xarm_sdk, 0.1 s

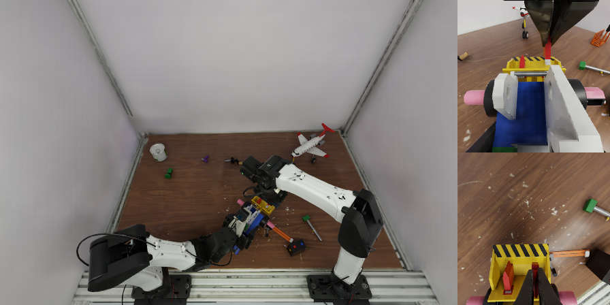R 269 -96 137, 20 -20 -96, -67 -75 2, 8. L 195 -3 98, 69 -62 -38, -67 -74 0, 72. Camera -110 37 879, 64 3 -77, 1 -100 -4
right.set_servo_cartesian([269.2, -95.9, 137.2, 179.1, -16.4, -41.5])
right.set_gripper_position(70)
left.set_servo_cartesian([195.0, -2.8, 97.7, 179.3, -67.9, -41.4])
left.set_gripper_position(665)

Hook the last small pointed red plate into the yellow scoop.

right.set_servo_cartesian([269.3, -94.5, 135.5, 179.1, -16.5, -41.5])
right.set_gripper_position(5)
left.set_servo_cartesian([195.2, -2.8, 98.0, 179.2, -67.9, -41.3])
left.set_gripper_position(570)
